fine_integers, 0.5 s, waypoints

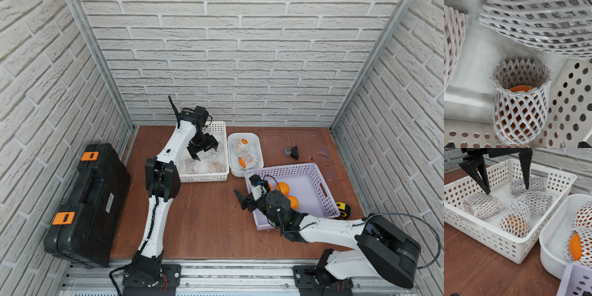R 281 -34 152, 79 55 -27, 58 -81 5, 80. L 466 128 118, 8 -24 -97, 45 -86 25, 83. Camera -130 58 897, 63 0 -78, 1 -100 0
28133,-3350,15193,-21455,-7314,-16564,7981,46639,12841,11816,28005,6809,275,8348

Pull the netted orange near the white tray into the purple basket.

28759,-1718,16840,-20418,-6742,-17773,8006,46198,12158,12573,27753,6959,238,8462
